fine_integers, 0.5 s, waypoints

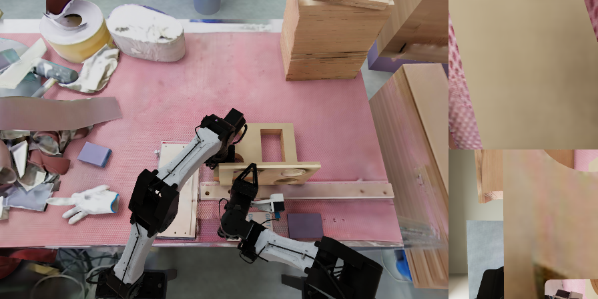R 319 -33 188, 95 -32 0, 0 0 -100, 24. L 381 67 42, -3 1 -100, 2 -100 -2, 32. Camera 77 40 917, 38 1 -93, 4 -100 1
31883,-3346,18805,-10397,14472,-14473,2376,38109,6743,4152,-31261,-288,517,3196

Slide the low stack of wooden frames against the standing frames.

31864,-3206,16590,-10935,14304,-14686,0,34974,7204,4149,-30963,332,2213,0
